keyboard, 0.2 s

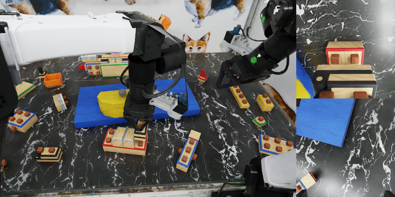R 236 328 434, -30 89 35, 90 14 42, 79. L -18 386 340, -3 100 -1, -15 -2 -99, 45. Camera 505, 0 67 74, 100 0 0

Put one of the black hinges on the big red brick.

L> d1 x45
